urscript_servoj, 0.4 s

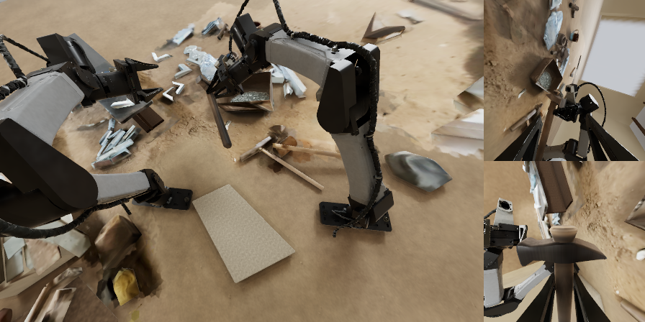R joints 42 137 126 -48 -56 39, 322 159 177, -33 81 -48, 12 -46 -88, 26. L joints 28 67 51 -32 58 -57, 312 316 237, 71 -58 -40, 42 -10 90, 61. Camera -88 -4 575, 40 9 -91, 11 -99 -6
servoj([0.7280, 2.3953, 2.2019, -0.8372, -0.9779, 0.6880]) # right
rq_move(184) # right
servoj([0.4937, 1.1744, 0.8815, -0.5508, 1.0072, -1.0026]) # left
rq_move(87) # left

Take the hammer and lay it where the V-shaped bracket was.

servoj([0.6974, 2.3639, 2.0973, -0.1706, -1.1128, 1.1775]) # right
rq_move(225) # right
servoj([0.3739, 0.9926, 0.5789, 0.0991, 1.0373, -1.3566]) # left
rq_move(85) # left
